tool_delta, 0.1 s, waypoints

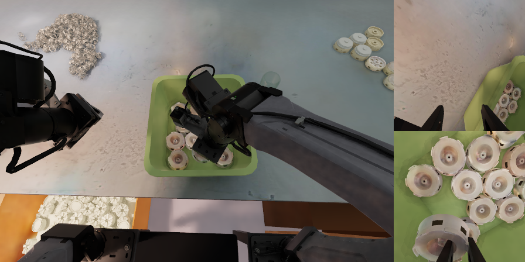R 28 472 188, -14 97 18, 52 -8 85, 19. L -254 387 216, 3 85 53, 74 -37 55, 50. Camera 578, -1 90 43, 100 1 0

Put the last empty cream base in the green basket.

R498498549506484499487 L513499493499506495501
